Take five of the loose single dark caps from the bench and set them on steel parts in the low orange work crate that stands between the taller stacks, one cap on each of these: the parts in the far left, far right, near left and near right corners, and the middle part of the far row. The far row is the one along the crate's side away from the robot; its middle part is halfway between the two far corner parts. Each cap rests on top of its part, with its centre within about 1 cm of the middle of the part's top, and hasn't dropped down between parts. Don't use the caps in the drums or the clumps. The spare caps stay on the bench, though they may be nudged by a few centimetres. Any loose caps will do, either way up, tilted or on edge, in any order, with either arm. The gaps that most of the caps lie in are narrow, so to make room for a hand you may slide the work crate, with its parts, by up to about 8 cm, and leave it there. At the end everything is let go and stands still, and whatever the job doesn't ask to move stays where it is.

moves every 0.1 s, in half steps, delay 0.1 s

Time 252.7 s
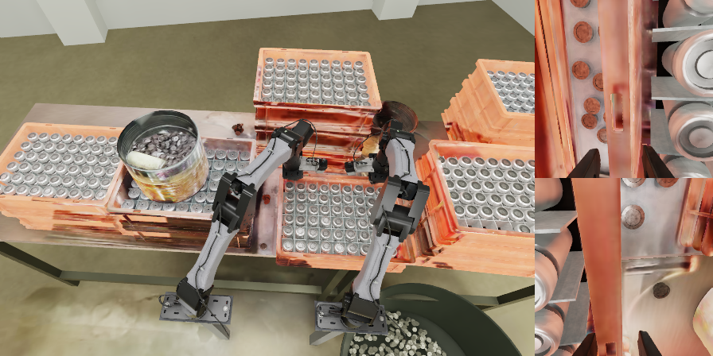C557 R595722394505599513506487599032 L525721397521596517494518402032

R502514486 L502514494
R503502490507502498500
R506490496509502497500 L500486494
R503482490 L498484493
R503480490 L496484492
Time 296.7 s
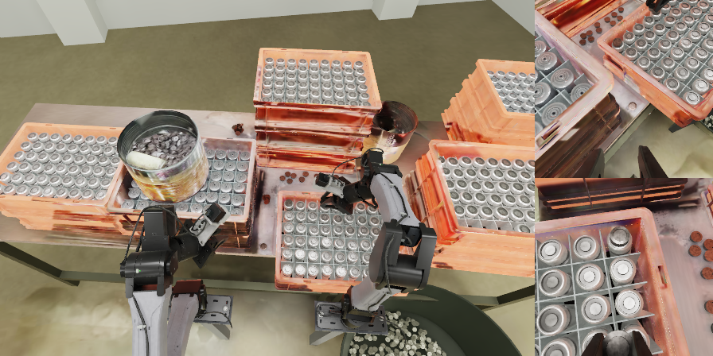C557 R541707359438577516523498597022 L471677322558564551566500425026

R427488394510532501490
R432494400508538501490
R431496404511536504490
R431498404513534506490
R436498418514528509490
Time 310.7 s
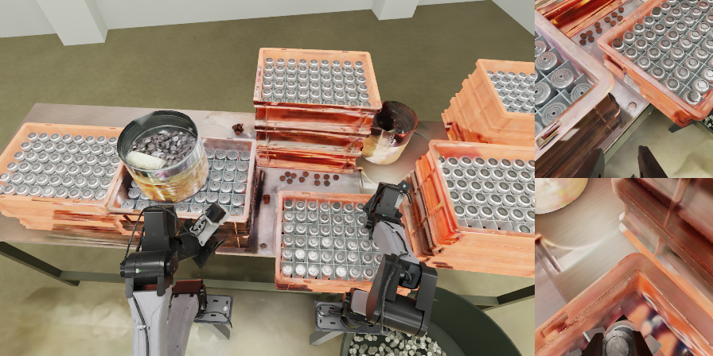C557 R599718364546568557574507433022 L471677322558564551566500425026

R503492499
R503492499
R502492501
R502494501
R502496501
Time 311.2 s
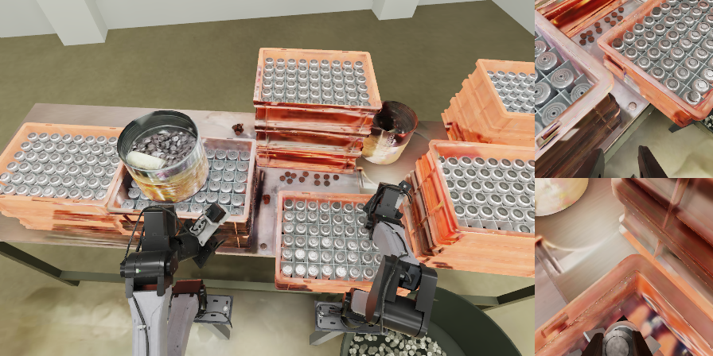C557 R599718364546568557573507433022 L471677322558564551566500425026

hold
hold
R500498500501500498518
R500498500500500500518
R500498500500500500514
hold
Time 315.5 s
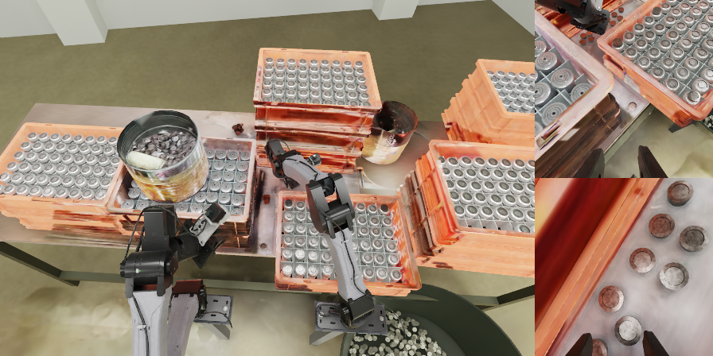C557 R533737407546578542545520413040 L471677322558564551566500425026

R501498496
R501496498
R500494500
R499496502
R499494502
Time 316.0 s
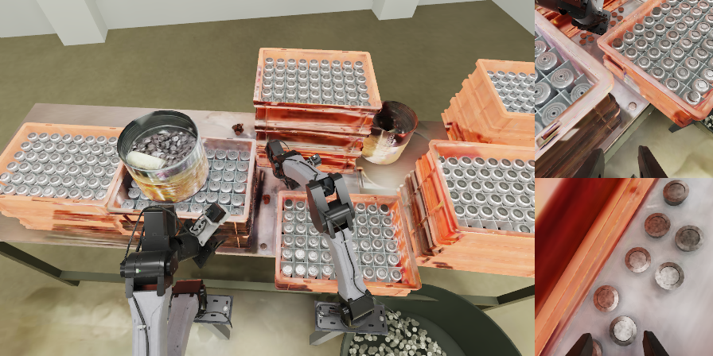C557 R534737407546579541545519413040 L471677322558564551566500425026

R499494502
R503504503500500500495
R505512504498500499495
R505518504
R505522504496500501500
R505528504
R507534504494500500500
R509538505494500500500
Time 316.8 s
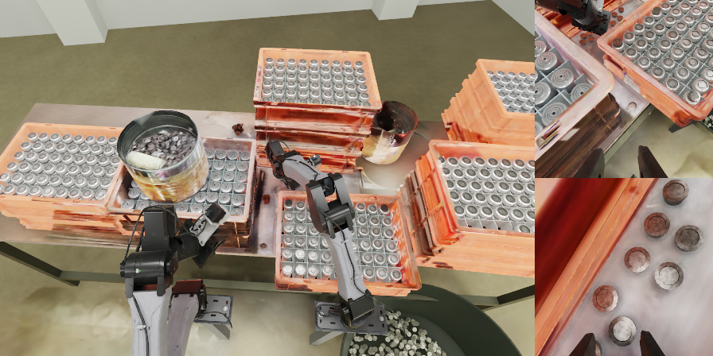C557 R534738406547579540545518413036 L471677322558564551566500425026

R509534505494500500500
R506524506
R504518508
R501516509
R501516509
R503516509
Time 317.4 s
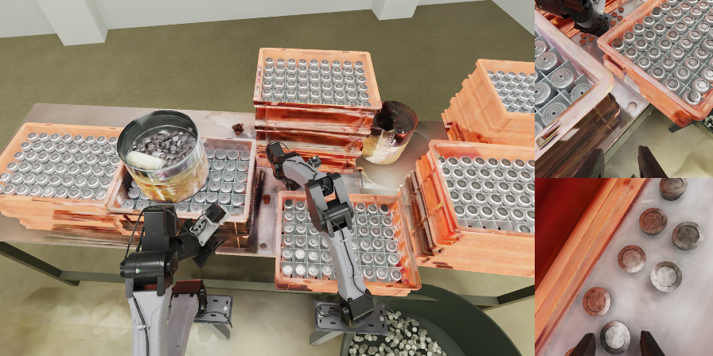C557 R535741406548579539545516412036 L471677322558564551566500425026

R501512509
R499504508
R496502507
R494502504
R494502504
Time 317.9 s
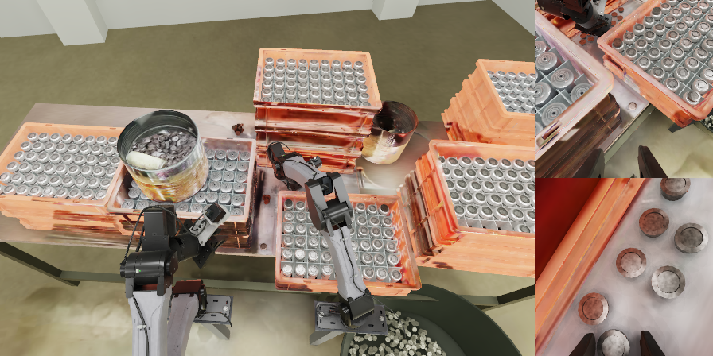C557 R536742407548579538545515412035 L471677322558564551566500425026

R495502503
R496502501
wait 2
R498502499500500500478
R498502499500500500479
R500502500500500500489
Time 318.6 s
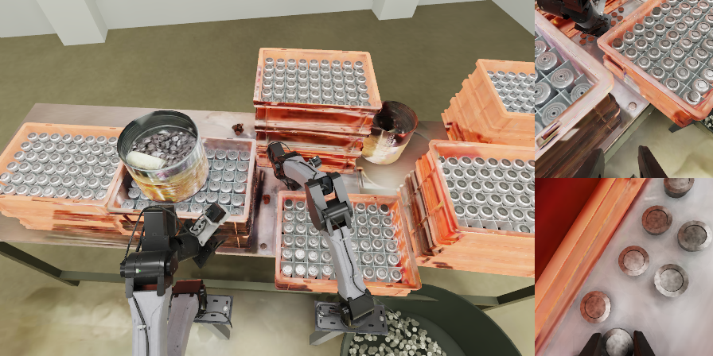C557 R535742407547580538545515412024 L471677322558564551566500425026

R500500500500500500491
R501500498500500500492
R500500500500500500492
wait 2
R501482498
R501466496
R501448498
R499430502
R502432501
R503444497
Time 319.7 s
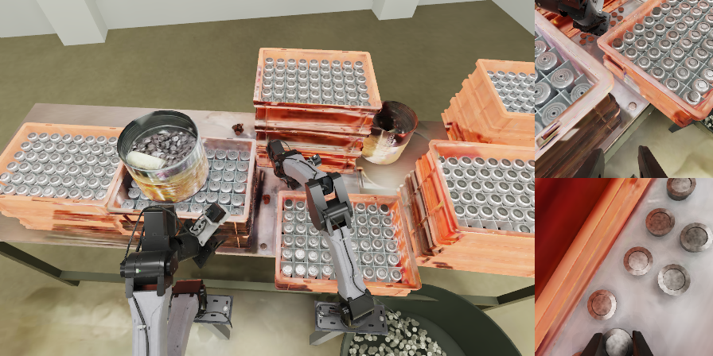C557 R534740408546580538545515412023 L471677322558564551566500425026

R505456491
R504458493
R504458495
R503458499
R501460503506500500490
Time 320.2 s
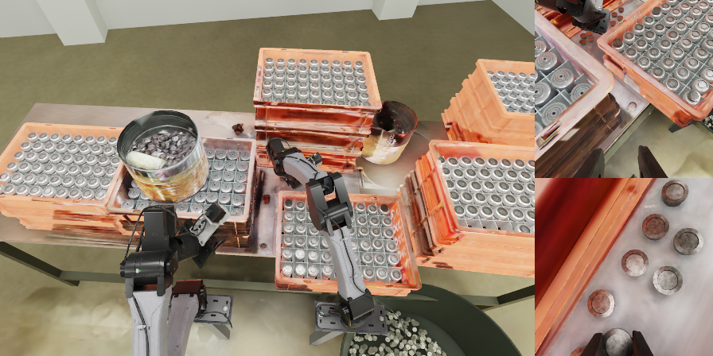C557 R535738407547581536545513412023 L471677322558564551566500425026

R501472504
R501488503
hold
R503506499
R503506499
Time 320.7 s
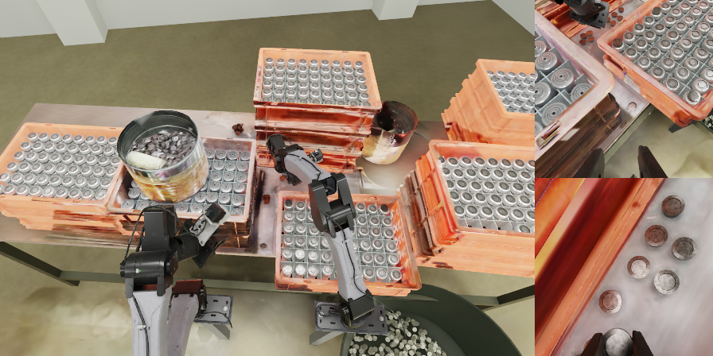C557 R535733407546580538545516412023 L471677322558564551566500425026

R503506499
R503506499
R503506499
R503506499
R503506499
R503506499
R501506498
R501506498
R507484492497498503490
R515460486494496506490
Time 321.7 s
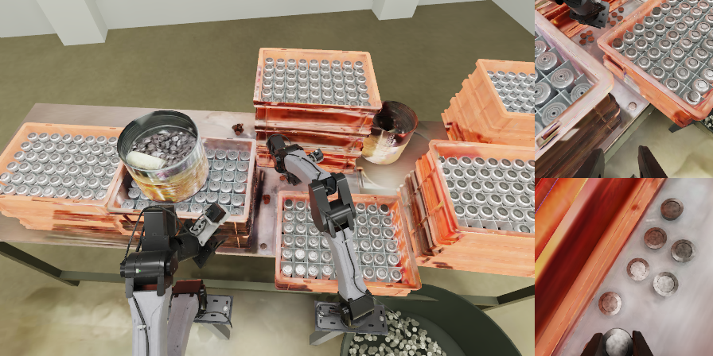C557 R535733407547580538545516412023 L471677322558564551566500425026

R539416471495494515490
R561374457496494524490
R586368431494494530490
R593384417494492532490
R591428391489490528490
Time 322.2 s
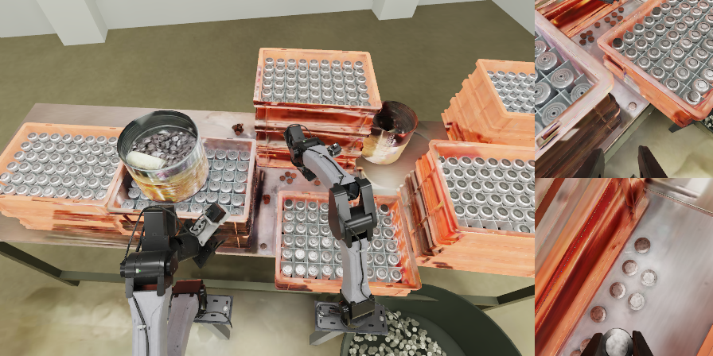C557 R548715400541583539544520412023 L471677322558564551566500425026

R585458381486486525490
R578478372486486523490
R573480373491486520490
R566486368495486515490
R562488369498486512490
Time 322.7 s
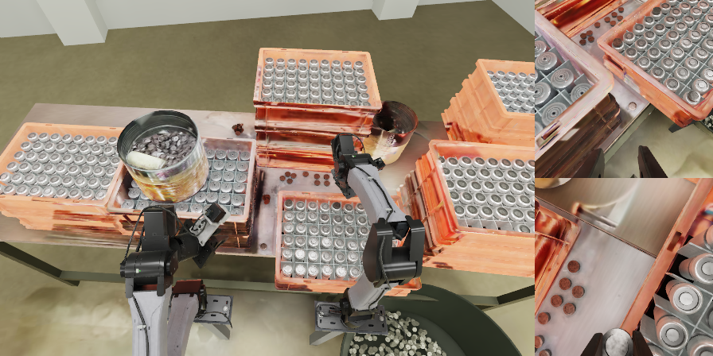C557 R570705374533588533542518411023 L471677322558564551566500425026

R555498364498484506490
R552502366499484504490
R545512363498482499490
R541514362499480497490
R532522363500480494490
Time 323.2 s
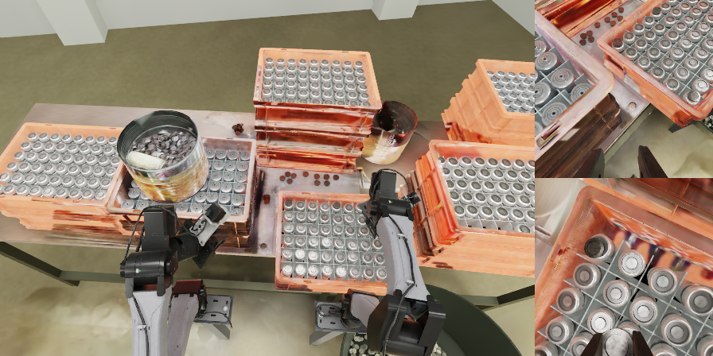C557 R586705343535587533543517411023 L471677322558564551566500425026

R527524366503480490490
R518526388505482491490
R513526408506484489490
R505524439507484492490
R503524459506486494490
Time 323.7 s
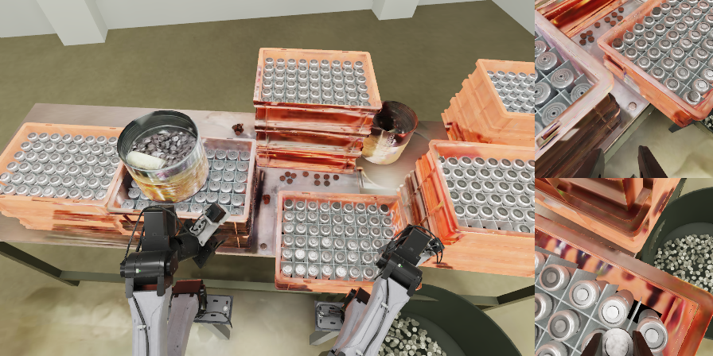C557 R596709313547582533540514409023 L471677322558564551566500425026

R496522486507484498490
R492520504508482501490
R490518518510482501490
R493516523510484501490
R493510527513486500490
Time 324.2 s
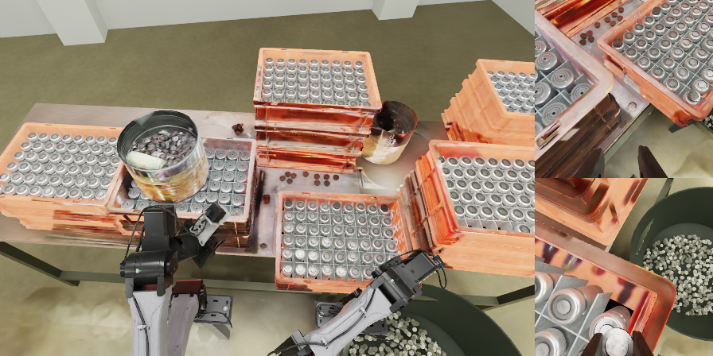C557 R597715305549582531540510409023 L471677322558564551566500425026

R498506527513488500490
R499498527515490499490
R499498527513490500490
R500494525513492500490
R499494523513492500490
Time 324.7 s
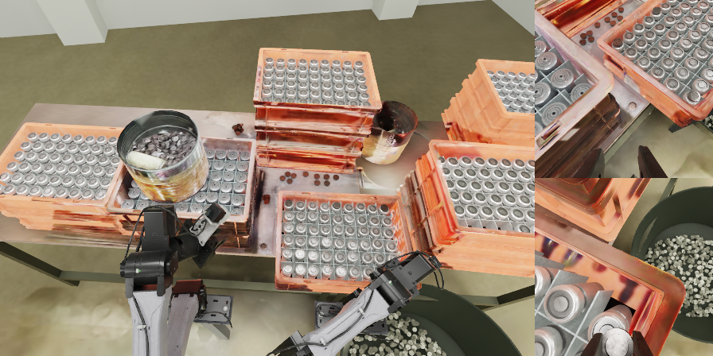C557 R596717306548581532542511410023 L471677322558564551566500425026

R499494523513492500490
R499494523513492500490
R501492521511494499490
R505490516509496499490
R506490513507498498490
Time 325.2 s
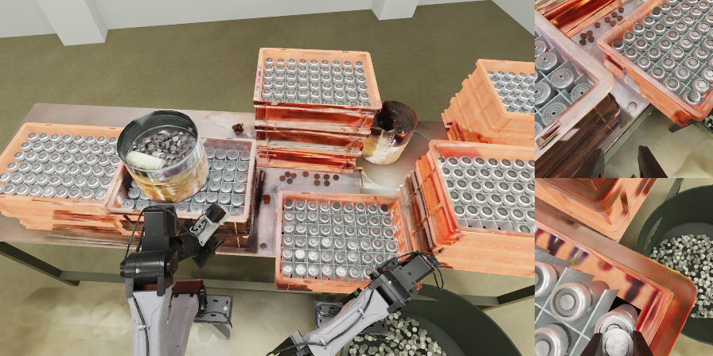C557 R595718307546581535544513411023 L471677322558564551566500425026

R506492508
R503494505
R502496501
hold
hold
